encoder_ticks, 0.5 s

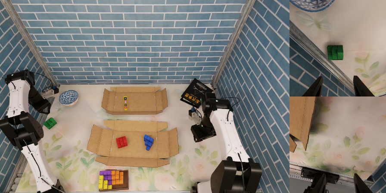R joints -5 82 77 -85 0 -26, 230 -326 169, -2 0 -100, 34 -94 -1, 44. L joints 22 134 138 -92 0 59, 418 473 139, 3 2 -100, -60 -80 -3, 51. Camera -119 -62 895, 64 -1 -77, -1 -100 0
1989,2979,2919,1080,2050,1757,44,2294,3567,3616,1001,2046,2720,51

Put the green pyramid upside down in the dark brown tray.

1989,2979,2919,1080,2050,1757,43,2294,3539,3427,1144,2056,2708,52
